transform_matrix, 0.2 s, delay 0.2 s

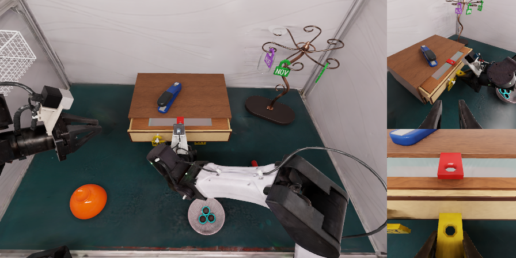R 355 21 96, 87 2 -49, 2 -100 1, 26. L 286 222 290, 55 -78 -31, -81 -58 2, 20. Camera -20 -4 688, 61 -3 -79, 0 -100 3
right matrix: 0.486 0.022 0.874 0.355 0.017 -1.000 0.016 0.021 0.874 0.007 -0.486 0.096; gripper: 0.026
left matrix: 0.193 -0.811 0.552 0.286 -0.240 -0.584 -0.775 0.222 0.951 0.017 -0.308 0.290; gripper: 0.020

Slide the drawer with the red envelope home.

right matrix: 0.315 0.024 0.949 0.405 0.008 -1.000 0.023 0.025 0.949 0.000 -0.315 0.102; gripper: 0.021
